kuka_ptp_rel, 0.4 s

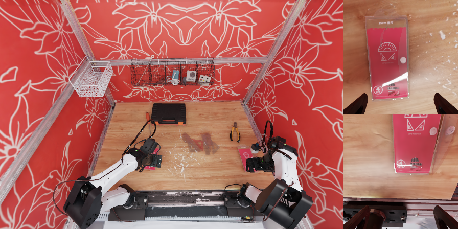R joints -34 65 47 -73 0 -34, 127 -392 105, 0 2 -100, 0 -100 -2, 93. L joints -32 66 36 -41 -5 -21, 199 190 69, 31 -11 -94, -18 -98 5, 93. Camera -131 61 897, 64 1 -77, -1 -100 -2

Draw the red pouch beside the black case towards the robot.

R: PTP_REL {A1 -0.08, A2 0.03, A3 0.03, A4 -0.19, A5 -0.01, A6 0.05}
R: GRIP(93.2)
L: PTP_REL {A1 -0.02, A2 -0.15, A3 0.04, A4 0.24, A5 0.41, A6 0.04}
L: GRIP(93.4)
